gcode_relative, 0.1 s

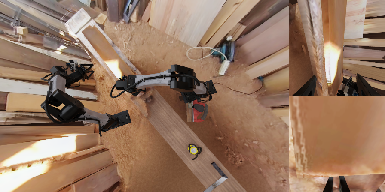R 164 82 22, 6 3 -100, 52 -85 0, 8. L 391 322 101, 38 -78 -51, 18 -47 86, 64. Camera 0 1 850, 12 6 -99, -33 -94 -10

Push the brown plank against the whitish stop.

T1 G91 G1 X1.9 Y0.6 Z0.2 A0.1 B0.0 C0.1 S6.9
T2 G91 G1 X0.0 Y0.0 Z0.0 A0.0 B0.0 C0.0 S64.8
